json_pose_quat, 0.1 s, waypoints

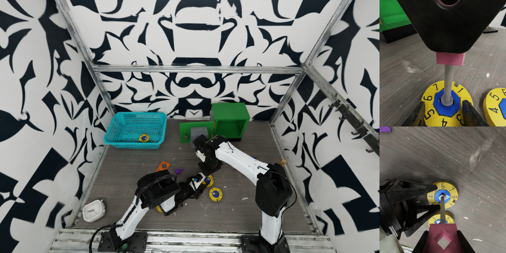R 288 -72 113, 0 -2 -100, 52 -85 1, 34. L 278 -55 24, 60 -77 -23, -79 -61 0, 48. Camera -60 27 873, 65 0 -76, 2 -100 1
{"right": {"position": [0.288, -0.072, 0.113], "rotation": [0.007, 0.963, 0.270, -0.003], "gripper": 0.034}, "left": {"position": [0.278, -0.055, 0.024], "rotation": [0.273, 0.704, -0.345, 0.557], "gripper": 0.048}}

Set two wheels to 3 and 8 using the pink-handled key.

{"right": {"position": [0.287, -0.072, 0.110], "rotation": [0.004, 1.000, -0.004, -0.004], "gripper": 0.000}, "left": {"position": [0.271, -0.048, -0.004], "rotation": [0.259, 0.730, -0.361, 0.519], "gripper": 0.047}}
